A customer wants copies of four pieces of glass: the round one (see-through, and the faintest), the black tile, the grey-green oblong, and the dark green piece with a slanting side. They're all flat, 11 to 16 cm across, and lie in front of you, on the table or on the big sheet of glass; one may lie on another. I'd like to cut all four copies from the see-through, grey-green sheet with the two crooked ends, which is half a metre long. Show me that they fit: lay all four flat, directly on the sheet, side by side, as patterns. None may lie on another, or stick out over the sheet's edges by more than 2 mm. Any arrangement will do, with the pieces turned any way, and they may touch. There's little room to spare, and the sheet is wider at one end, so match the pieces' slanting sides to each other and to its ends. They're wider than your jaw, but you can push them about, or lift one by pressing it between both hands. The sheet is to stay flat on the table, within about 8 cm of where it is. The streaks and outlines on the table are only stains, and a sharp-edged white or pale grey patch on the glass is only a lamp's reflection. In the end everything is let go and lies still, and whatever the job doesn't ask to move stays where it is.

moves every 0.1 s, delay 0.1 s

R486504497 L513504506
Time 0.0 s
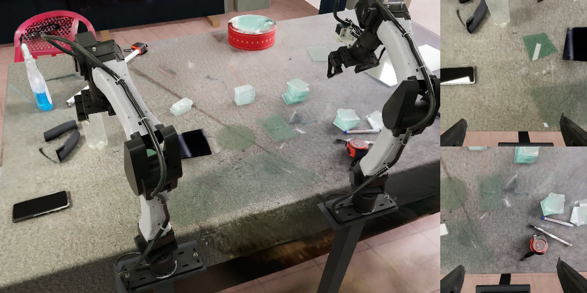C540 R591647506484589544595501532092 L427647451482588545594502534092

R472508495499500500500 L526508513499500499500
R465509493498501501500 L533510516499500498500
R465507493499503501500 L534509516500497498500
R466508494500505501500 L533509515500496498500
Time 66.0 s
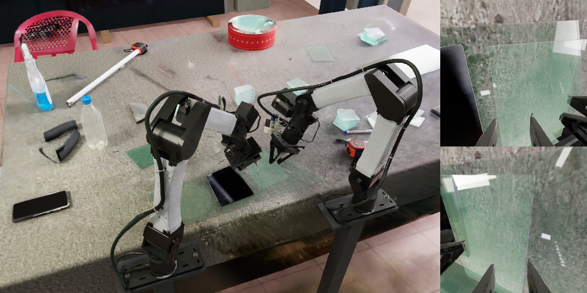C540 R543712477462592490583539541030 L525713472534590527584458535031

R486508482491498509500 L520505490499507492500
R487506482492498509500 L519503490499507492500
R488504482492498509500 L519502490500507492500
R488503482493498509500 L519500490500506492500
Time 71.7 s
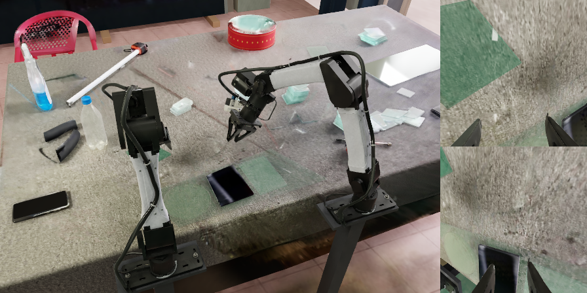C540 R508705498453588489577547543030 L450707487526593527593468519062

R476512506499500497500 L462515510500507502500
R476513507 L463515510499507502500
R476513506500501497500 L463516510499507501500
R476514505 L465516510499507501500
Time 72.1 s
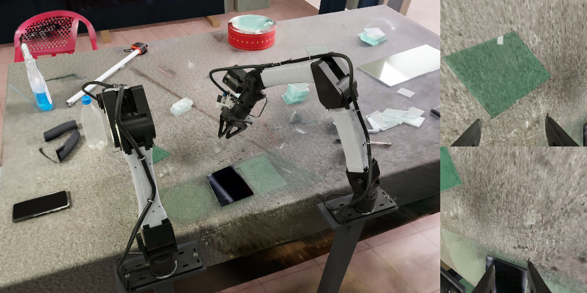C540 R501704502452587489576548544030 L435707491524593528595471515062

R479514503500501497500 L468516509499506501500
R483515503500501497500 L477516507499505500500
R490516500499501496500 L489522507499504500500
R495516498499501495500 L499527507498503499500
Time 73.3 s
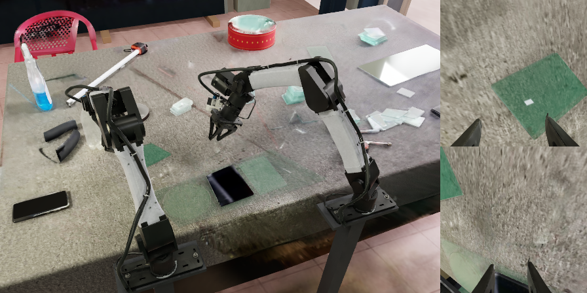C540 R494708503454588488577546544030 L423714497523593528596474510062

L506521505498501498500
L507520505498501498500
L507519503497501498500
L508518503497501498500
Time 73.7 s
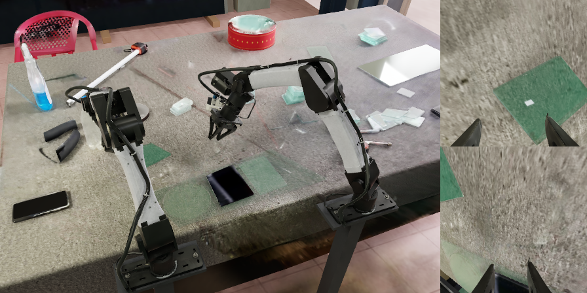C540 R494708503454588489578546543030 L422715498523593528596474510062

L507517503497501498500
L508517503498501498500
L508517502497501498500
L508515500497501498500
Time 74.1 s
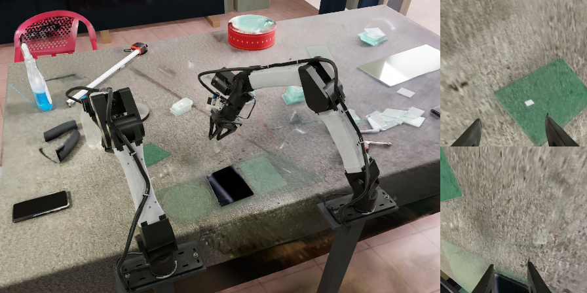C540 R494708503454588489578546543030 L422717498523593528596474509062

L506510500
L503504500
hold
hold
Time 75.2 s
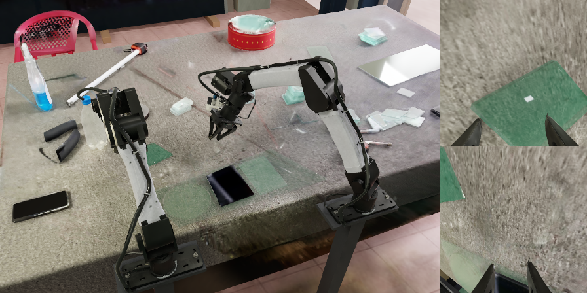C540 R494708503454588489578546543030 L430720500526594524596472505062

L533500500497508499500
L534500500497508499500
L533500500498508499500
L532500499498508499500
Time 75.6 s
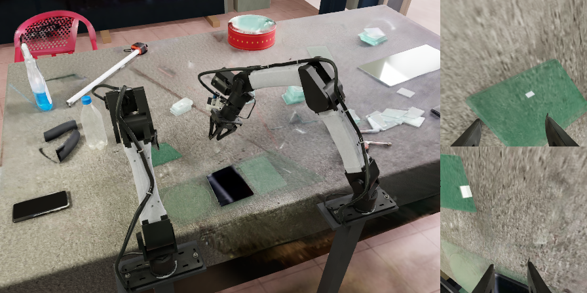C540 R494708503454588489578546543030 L440720501528594520596472497062

L531500498498507499500
L532500498498508499500
L532500498498508500500
L532500498498508500500
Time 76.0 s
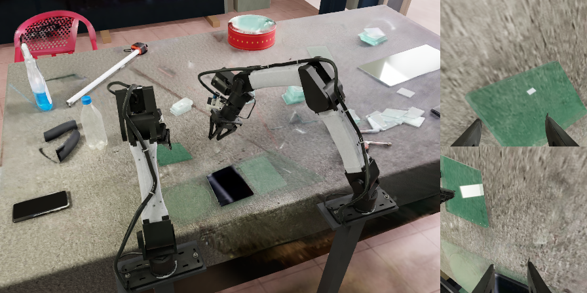C540 R494708503454588489578546543030 L450720503530594518595472488062

L532500498499508500500
L531500499499508500500
L526500498500506500500
L522500498500505500500
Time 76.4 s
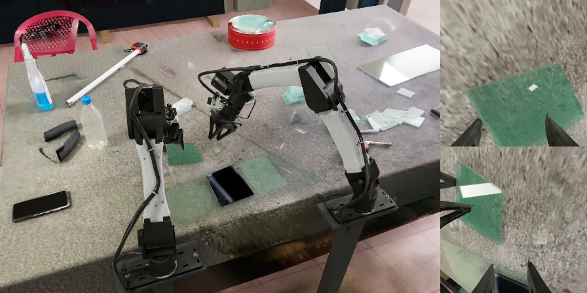C540 R494708503454588489578546543030 L461720504532594515594472479062

L514500498500503500500
L508500497
L497499496499499500500
L488497494498497500500
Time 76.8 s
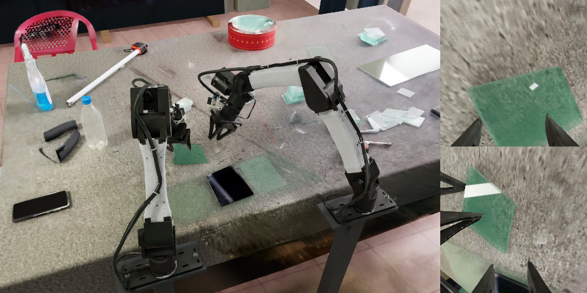C540 R494708503454588489578546543030 L466720504532594514593472476062

L485482493499493497493
L484468492500488495493
L482463491499484493489
L482459491500482492492
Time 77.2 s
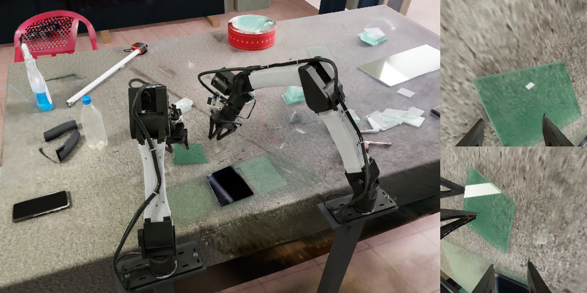C540 R494708503454588489578546543030 L464718502534593513593468482054

L485466489498483492489
L488476487496485492492
L490483486495487493500
L492486489497491495500
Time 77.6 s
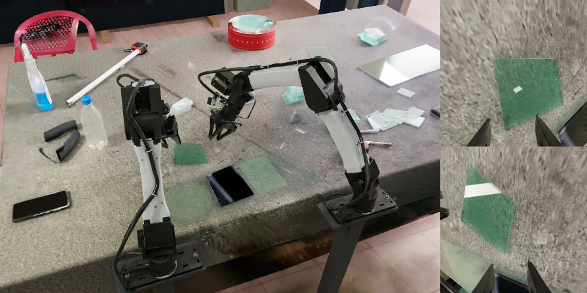C540 R494708503454588489578546543030 L460712500539591515592461498042

L492486489498491496492
L492485489498491496492
L491485488497490495500
L490483488497490495500
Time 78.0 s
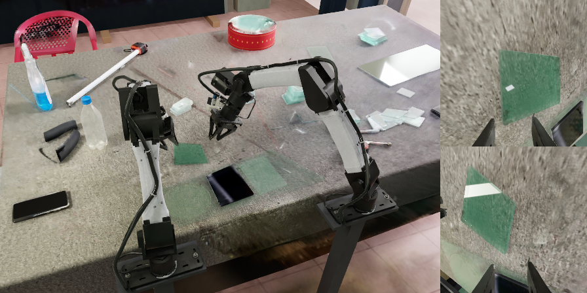C540 R494708503454588489578546543030 L459712498542590514590457507034

L491484490498493497500
L494485492500495498500
L495485494501497499500
L495485494
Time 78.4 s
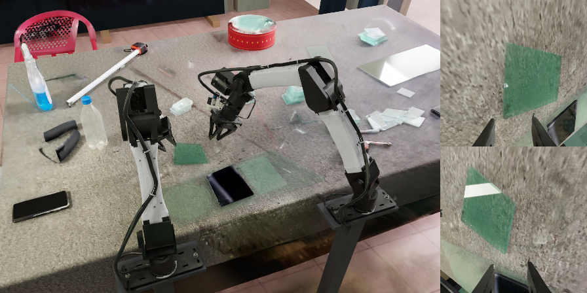C540 R494708503454588489578546543030 L458711497544589513588454514034

L495485495
L494485495
L495488496
L497493497
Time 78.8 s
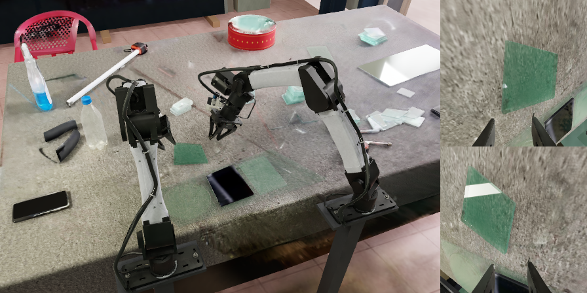C540 R494708503454588489578546543030 L457709496544588515588454515034

L500499497
L500502498
hold
hold
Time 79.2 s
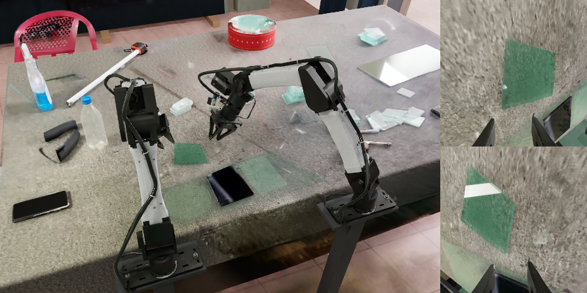C540 R494708503454588489578546543030 L457707495544588516587454515034

hold
R494507499499503499500 L503508502500502500500
R488515498497506499500 L506516504500505500500
R483521497496508498500 L509522504499507500500
R482521497496508498500 L510528505499508500500
R487513500498507499500 L508528505499507500500
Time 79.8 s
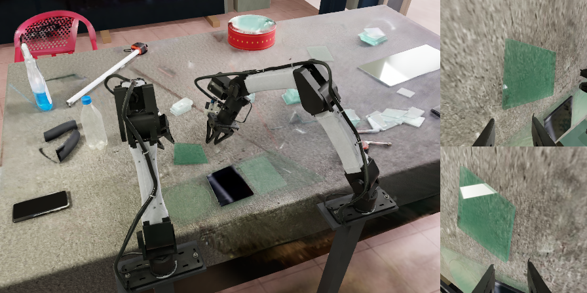C540 R491713502456589487580546538030 L457709495544588515588454514034

R489509502500506499500 L510526505499508500500
R489506504500506499500 L511524505499508500500
R489508504501506499500 L511524505499507500500
R493508502501505499500 L509521506500506500500
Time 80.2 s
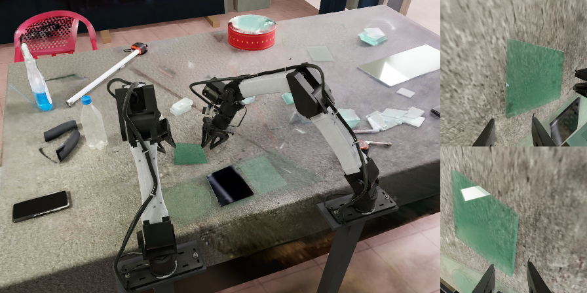C540 R487717502456589486583546533030 L458713496545588512588454511034

R494507502501504499500 L509518506500506501500
R494506503501504499500 L509518506500506501500
R493507504501504499500 L509520506500506500500
R495506503502503499500 L507518506500506500500
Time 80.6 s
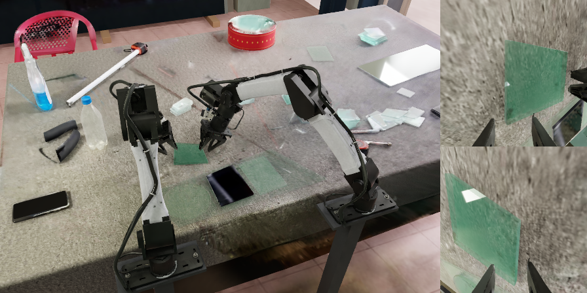C540 R485719501456589486584546529030 L459715496545588511588454509034

R495505503502503499500 L507517506500505501500
R495504503502503499500 L507516507500505501500
R495503504502502500500 L507514507500505501500
R497502503503502500500 L506514507500505501500
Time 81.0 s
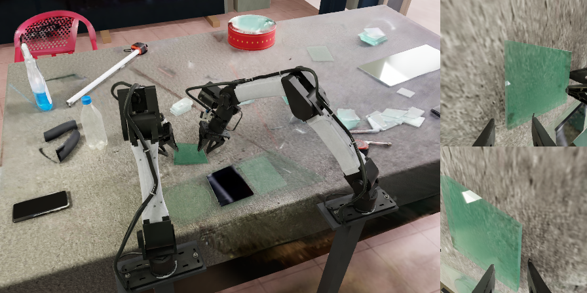C540 R484720501456589486585546527030 L460717496546588510588454508034

R498501504503502500500 L505512507501504501500
R499501503503501499500 L505510507501504501500
R500501502 L505510507501504501500
R499501502 L505510507501504501500
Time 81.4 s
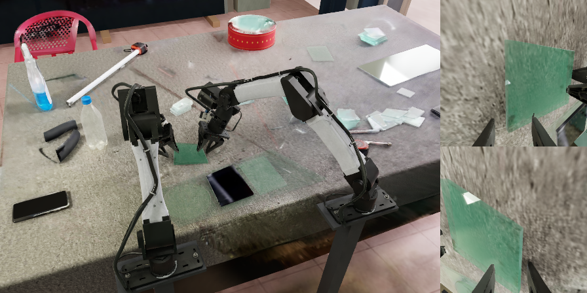C540 R484721502456589487585546527030 L460718496546588509588454507034

R499501502 L504509506501503501500
R499500502 L502505504
L500502503
L499500502
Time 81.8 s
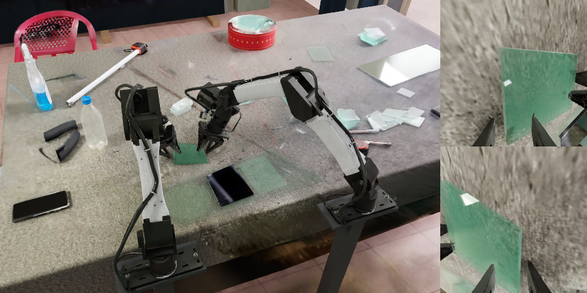C540 R484721502457589488585545527030 L461720497546588509589454504034

hold
hold
hold
hold
hold
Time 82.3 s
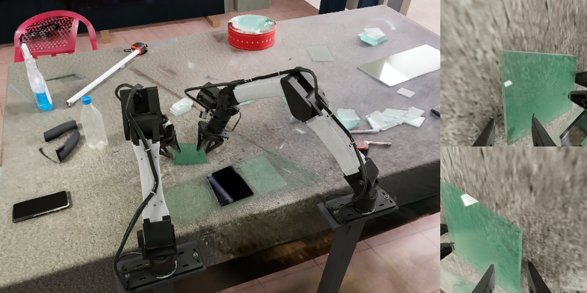C540 R483721502457590488585545527030 L461720498545589509589454504034

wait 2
R497500498500500501500 L503501500500501500500
R494501497501499502500 L507502501
R494501494 L510501500500503500500
R496503490500498500500 L511501499
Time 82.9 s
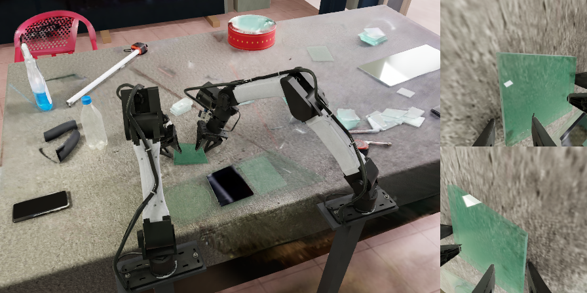C540 R482720502455589490584546528030 L462720498545589509589455503034

R497503489 L510501499499502499500
R496502488499497500500 L512500499499502497500
R495501487498497501500 L513499499500502496500
R493500486497496503500 L514498499500502494500
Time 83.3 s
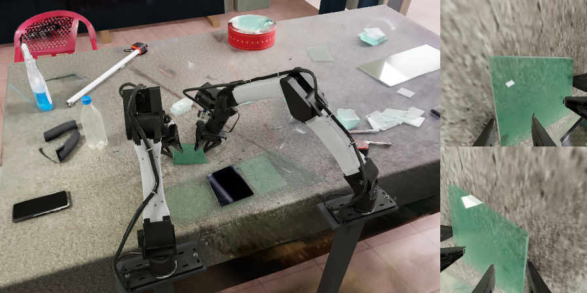C540 R481721502456589491585545529030 L463720499544589509590456502034

R490486487498496505500 L516488501502502493500
R486473488499496508500 L517479504504502492500
R482460490500495511500 L518470507506502492500
R479448491501495513500 L520461511509502491500
R479438489501494514500 L523455510509503490500
R480431486500494515500 L527449507509503489500
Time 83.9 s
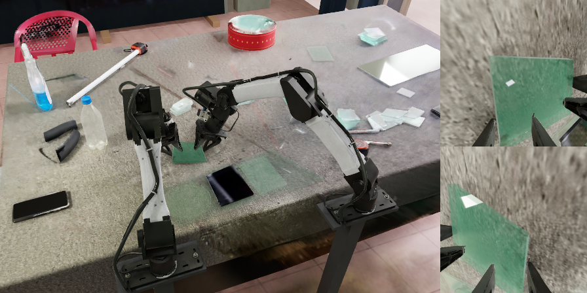C540 R481719503456589492585544529030 L462719500543590509590457501034

R485434484499493514500 L532448504508503488500
R491437483498493514500 L537448502508503488500
R500444481498492513500 L546456497507502488500
R508450480498491513500 L554463492506501487500
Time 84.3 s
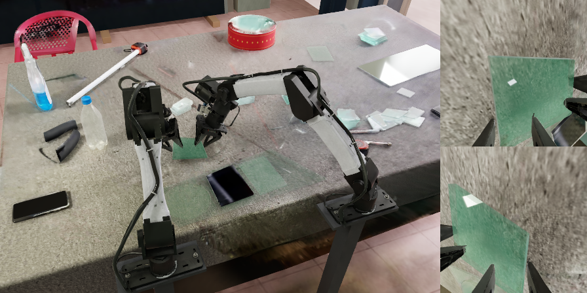C540 R482714503456589493585544529030 L463714499543590510590457500034

R516459476498490513500 L562470487504500487500
R518465475497488513500 L563474484502499486500
R519468474497487512500 L564475483501499486500
R520468474497487513500 L565474483501498486500
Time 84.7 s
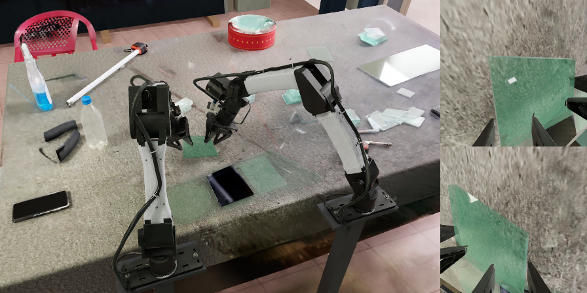C540 R492711501456590492585544530030 L473712497543589514590457500034

R522468475498486514500 L566472483501498487500
R524469474498486514500 L568472481501498487500
R525470474498486514500 L569471481502497487500
R525472473498486513500 L568472480501497487500
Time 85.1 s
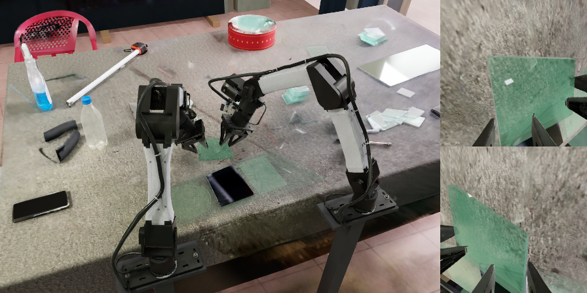C540 R505711499458590490584543533030 L486712494542589516590457504034

R526474473497485513500 L568471479501497486500
R526475472497485514500 L568471479501497486500
R513475474497487514500 L555472482500498487500
R514476474496487514500 L554471482500498487500
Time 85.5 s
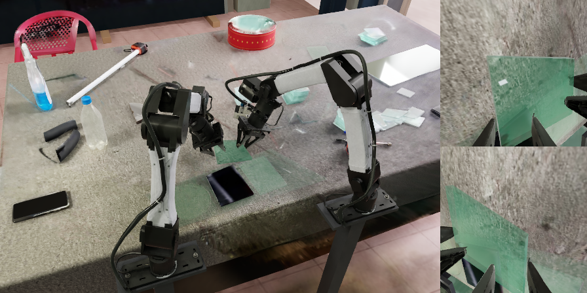C540 R519711496459590488582543537030 L500712490542589519590456508034

R517477473496487514500 L556471482501498487500
R513477473495488514500 L552471483502500487500
R515478473495488514500 L554470482502500487500
R517479473495488514500 L556470482502499487500
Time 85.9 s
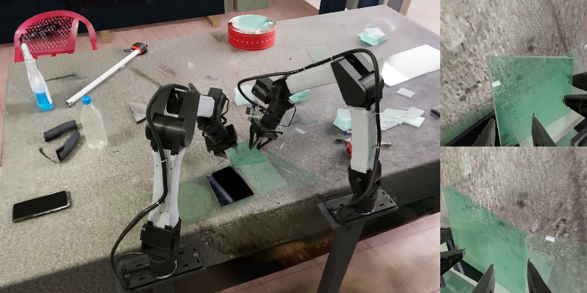C540 R528712494460591486581542541030 L510711487541589520589456512034

R512479473495489514500 L550470484502500487500
R513479473495489514500 L551472483501499488500
R516480473496488515500 L553474484501498488500
R510480474495490515500 L548475486501499489500
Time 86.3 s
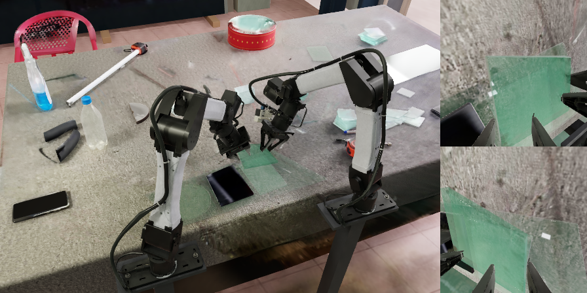C540 R538712492462591484580541544030 L521711484542588522588455516034

R510481474495490515500 L549477488500499489500
R513482473495489515500 L552479492501498489500
R509482474495491515500 L548478495502499489500
R511483474496491515500 L550478495502498490500
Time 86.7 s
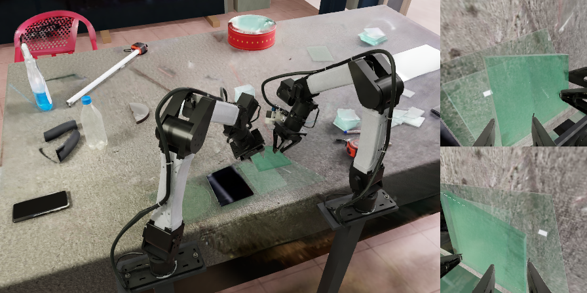C540 R548712490463591482578541546030 L531711480542588523587453519034

R513484473495490515500 L551477495502497490500
R519485472495491515500 L556476495503496490500
R519487473495491515500 L556476495503495490500
R516487474496491515500 L552475497503495491500
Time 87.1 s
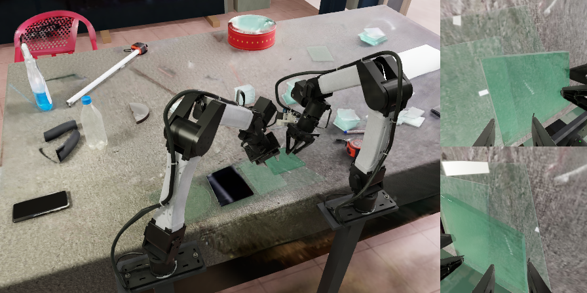C540 R559712487464591480577541549030 L543711477542588524585453522034

R514487475496491515500 L549474498503495491500
R511488475497492515500 L546474499503495491500
R509489475497492515500 L543475499503495491500
R501498476495493514500 L530485499502496493500
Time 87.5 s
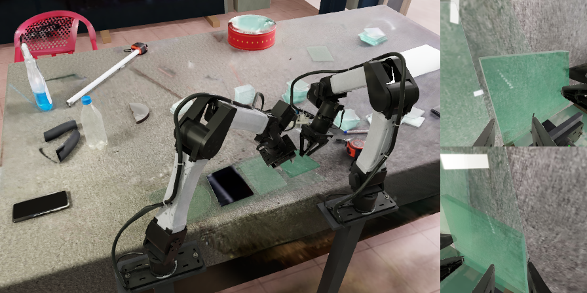C540 R569711485465591478574541552030 L554711474542587526584452526034

R492506478493495513500 L517496499501497494500
R488509480493497512500 L511499502501498495500
R488511480492498511500 L508501504502499495500
R488509479492499511500 L507501503502499495500
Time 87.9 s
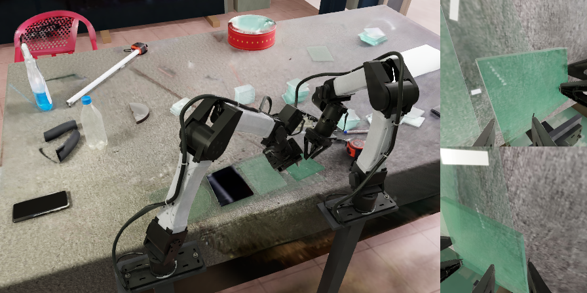C540 R572715485465591478572542556030 L557714472541588525583453529034

R488508479492499511500 L507501502502499495500
R488506478492500510500 L506499502502499496500
R489504478493500510500 L506498502502500496500
R489501479493500510500 L506495502502500496500
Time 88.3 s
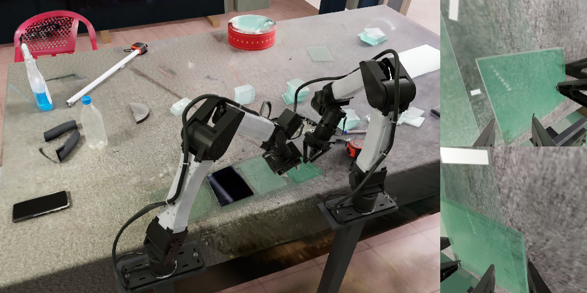C540 R572719485465591477571542556030 L557717472541587526583452529034

R489498479492500510500 L506494502502500496500
R491499480493500508500 L500499501500499498500
R495501482494500506500 L494506501499498500500
R499502485495501505500 L488509501498497502500
R503503488496502503500 L482512502497496504500
